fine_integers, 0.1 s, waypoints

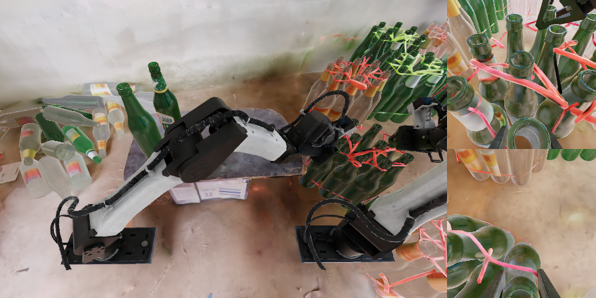R 287 -540 31, 56 -11 -82, -17 -99 1, 31. L 271 -343 18, 24 -86 -45, -96 -28 3, 32. Camera -82 -10 543, 56 2 -83, -1 -100 -3
28669,-54003,3063,29303,-2395,9158,3090,27092,-34285,1813,18021,-13281,10778,3199

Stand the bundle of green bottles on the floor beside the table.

28681,-53378,692,29702,-1759,9183,5242,26498,-33861,-785,17881,-13579,10692,5612
